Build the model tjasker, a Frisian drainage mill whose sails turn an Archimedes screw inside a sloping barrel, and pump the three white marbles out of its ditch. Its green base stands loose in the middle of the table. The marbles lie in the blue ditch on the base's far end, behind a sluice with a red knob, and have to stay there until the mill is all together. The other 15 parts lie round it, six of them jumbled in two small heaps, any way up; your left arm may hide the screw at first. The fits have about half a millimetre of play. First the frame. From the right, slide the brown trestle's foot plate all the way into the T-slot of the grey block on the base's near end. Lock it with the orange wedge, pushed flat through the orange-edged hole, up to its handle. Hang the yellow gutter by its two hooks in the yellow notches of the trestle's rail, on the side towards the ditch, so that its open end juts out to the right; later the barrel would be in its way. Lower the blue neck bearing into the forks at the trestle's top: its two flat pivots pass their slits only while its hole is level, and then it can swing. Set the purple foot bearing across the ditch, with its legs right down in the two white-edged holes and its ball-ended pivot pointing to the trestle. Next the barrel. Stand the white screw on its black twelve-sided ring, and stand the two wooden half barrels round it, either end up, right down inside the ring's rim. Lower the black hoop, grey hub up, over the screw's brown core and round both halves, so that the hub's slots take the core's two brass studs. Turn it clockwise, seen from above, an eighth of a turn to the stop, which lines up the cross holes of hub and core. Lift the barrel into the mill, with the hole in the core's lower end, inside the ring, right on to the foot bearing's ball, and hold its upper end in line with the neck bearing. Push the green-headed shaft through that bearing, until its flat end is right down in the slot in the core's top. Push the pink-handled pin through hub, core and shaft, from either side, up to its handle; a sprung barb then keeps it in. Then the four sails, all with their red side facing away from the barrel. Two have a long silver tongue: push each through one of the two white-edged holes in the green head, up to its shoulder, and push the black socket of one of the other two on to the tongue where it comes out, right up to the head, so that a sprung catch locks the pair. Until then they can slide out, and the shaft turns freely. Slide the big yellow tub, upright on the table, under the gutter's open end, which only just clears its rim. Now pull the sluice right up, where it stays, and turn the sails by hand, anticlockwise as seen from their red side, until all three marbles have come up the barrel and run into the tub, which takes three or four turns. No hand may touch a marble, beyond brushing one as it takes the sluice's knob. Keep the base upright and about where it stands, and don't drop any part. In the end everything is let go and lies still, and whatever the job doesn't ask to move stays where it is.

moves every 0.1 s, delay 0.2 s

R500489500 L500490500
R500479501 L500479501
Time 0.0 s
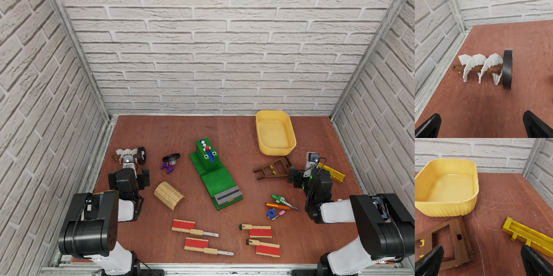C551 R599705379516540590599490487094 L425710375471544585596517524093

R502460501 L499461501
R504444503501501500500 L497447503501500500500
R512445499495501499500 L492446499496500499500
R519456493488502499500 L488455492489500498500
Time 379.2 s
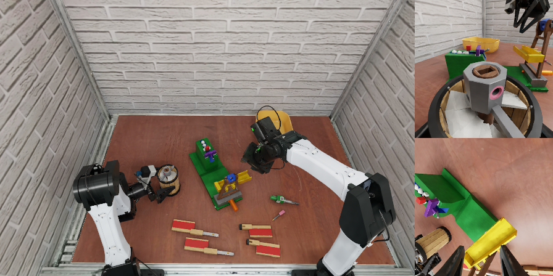C551 R541690373469591528581540458044 L465710369588506547548498412088

R533477501495527507500
R532478500495527507500
R532480498495527507500
R531480497495527506500
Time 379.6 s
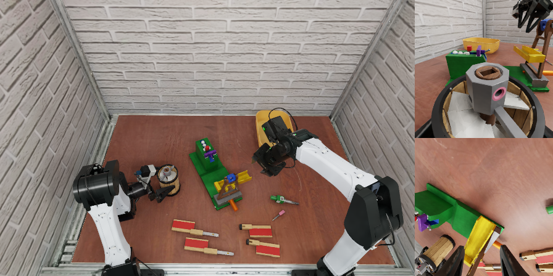C551 R551691370472593522568536435044 L465710369588506547548499412088

R531482497495527506500
R530483497495527505500
R529491497495527505500
R528496497495527505500
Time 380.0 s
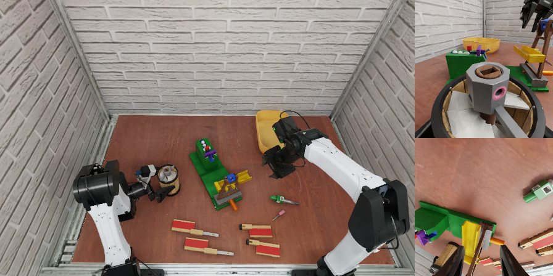C551 R559691366473595515550528418044 L465710369588506547548498412088

R527504497496527505500
R526508498496527504500
R525510499497527504500
R523510503499527504500
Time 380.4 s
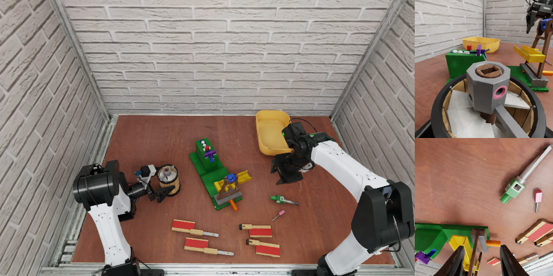C551 R567697360473596507528515405044 L465710369588507547548498412088

R517500509504520503500
R515498510505519502500
R513496512506518502500
R515498510504518502500
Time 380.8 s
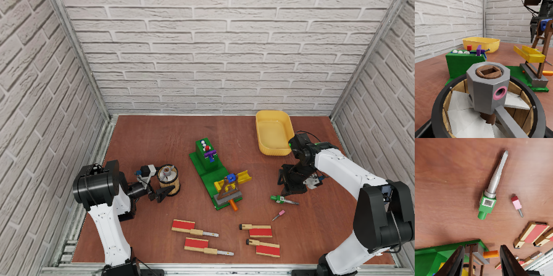C551 R572706354472596500508503400044 L465710369588507547548498412088

R513495512505515501500
R512494513506513500500
R511494513506512500500
R511494512506512500500
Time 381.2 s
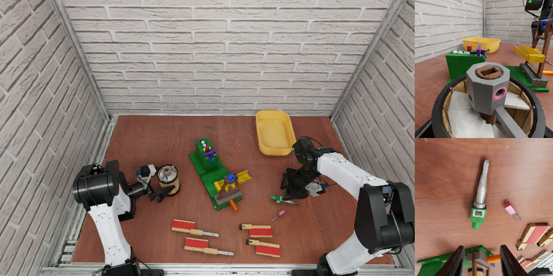C551 R574709352470595499496498400044 L465710369588507547548498412088

R511493513507511500500
R510492513507511499500
R510489515508509499500
R510489516508509499500
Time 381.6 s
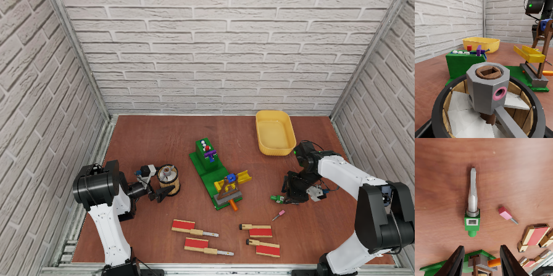C551 R576712350469595498490494401044 L465710369588507547548498412088

R510490515507509499500
R509490515507508499500
R508489515508507499500
R508488516509506499500
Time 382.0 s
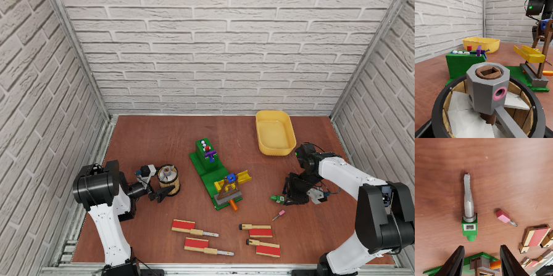C551 R576713349469595497486493401044 L465710369588507547548498412088

R508488517509506499500
R508486518509506498500
R508485518509505498500
R507487516508504498500
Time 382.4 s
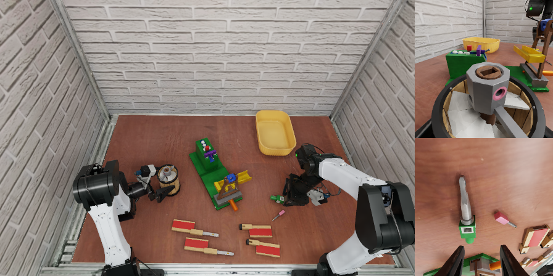C551 R577714349468595498484492402044 L465710369588507547548498412088

R505490513506503498500
R504495510504502498500
R503498505
R502499502
